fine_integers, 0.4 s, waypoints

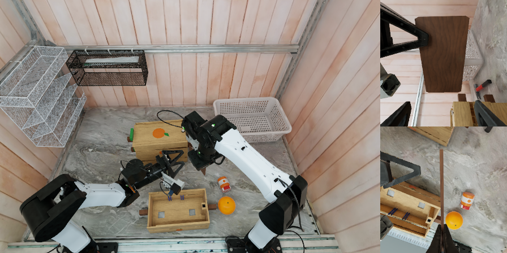R 246 -115 223, 14 7 -99, 48 -87 1, 3. L 285 -36 192, 49 -87 0, 0 0 -100, 77. Camera -119 -62 882, 63 -1 -77, -2 -100 0
24570,-11473,22257,-30009,-7773,-2414,264,28465,-3566,19156,-5058,19319,-19375,7712

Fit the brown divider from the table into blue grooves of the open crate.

23196,-10873,21904,-30129,-7334,-2426,0,31762,2192,22054,-6590,18853,-18129,7814
